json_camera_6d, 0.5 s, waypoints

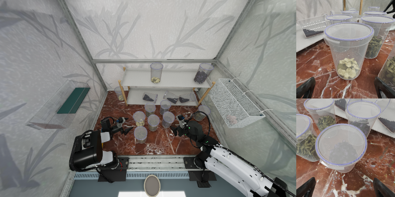R 217 204 700, -43 -18 88, 86 -39 34, 92. L -157 209 749, 84 -26 48, 52 66 -54, 93. Camera 802, 0 -64 -77
{"right": {"position": [0.217, 0.204, 0.700], "rotation": [-0.284, -0.902, -0.326, 0.856, -0.392, 0.338], "gripper": 0.092}, "left": {"position": [-0.157, 0.209, 0.749], "rotation": [0.182, -0.704, -0.687, 0.517, 0.663, -0.542], "gripper": 0.093}}

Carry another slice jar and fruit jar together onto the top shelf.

{"right": {"position": [0.212, 0.220, 0.717], "rotation": [-0.318, -0.900, -0.296, 0.843, -0.412, 0.346], "gripper": 0.094}, "left": {"position": [-0.144, 0.206, 0.758], "rotation": [0.189, -0.702, -0.687, 0.468, 0.680, -0.565], "gripper": 0.094}}
